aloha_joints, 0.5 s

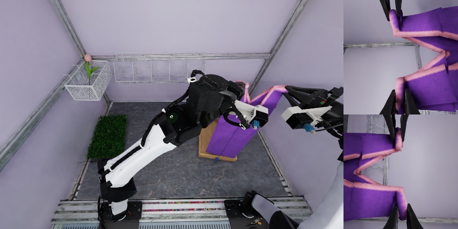R joints -35 63 104 -48 -67 -95, 242 -286 537, 85 52 -4, 5 -1 100, 13. L joints -65 110 138 -29 -14 93, 271 -160 530, 64 -77 -1, 2 3 -100, 11. Camera -51 57 790, 64 -1 -77, -2 -100 0
[-1.129, 1.913, 2.416, -0.502, -0.244, 1.620, 0.12, -0.613, 1.096, 1.819, -0.843, -1.166, -1.663, 0.14]

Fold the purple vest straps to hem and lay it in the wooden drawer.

[-1.127, 1.906, 2.413, -0.494, -0.243, 1.616, 0.00, -0.613, 1.096, 1.819, -0.843, -1.166, -1.663, 0.00]
